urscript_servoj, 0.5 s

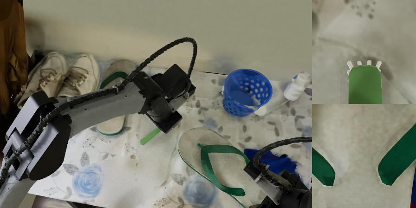R joints -12 58 42 -60 -23 -66, 198 -284 118, 30 33 -89, 83 -55 7, 73. L joints -41 136 110 -47 0 -1, 399 -41 29, 23 -20 -95, -65 -76 1, 25. Camera -8 -74 799, 51 9 -85, 16 -99 0
servoj([-0.2119, 1.0151, 0.7307, -1.0429, -0.3984, -1.1599]) # right
rq_move(54) # right
servoj([-0.7188, 2.3678, 1.9279, -0.8177, 0.0048, -0.0200]) # left
rq_move(187) # left

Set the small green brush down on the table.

servoj([-0.2119, 1.0151, 0.7308, -1.0429, -0.3974, -1.1599]) # right
rq_move(167) # right
servoj([-0.7188, 2.3704, 1.9222, -0.8040, -0.0022, -0.0201]) # left
rq_move(255) # left
